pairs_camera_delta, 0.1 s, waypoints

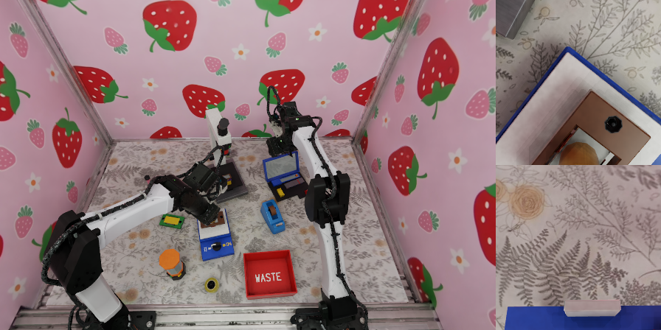R 115 -57 1013, -18 25 95, 93 -28 24, 61. L -127 160 872, 21 40 89, 78 48 -40, 46. Camera 884, -1 -64 -77

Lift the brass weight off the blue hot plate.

R: position x=+2 y=-11 z=-9 rotation rx=+2.9 ry=-0.7 rz=+0.4 grip=+1 | L: position x=-1 y=+8 z=+7 rotation rx=-0.9 ry=-0.6 rz=+0.2 grip=-1
